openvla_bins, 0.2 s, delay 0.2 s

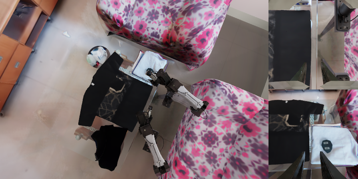R 131 -97 983, -57 -25 78, 47 -88 6, 39. L 100 202 1011, 17 -30 94, 92 40 -4, 39. Camera 1174, 0 -8 -100

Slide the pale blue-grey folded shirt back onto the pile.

127 128 128 128 128 128 110 128 128 128 128 128 128 111
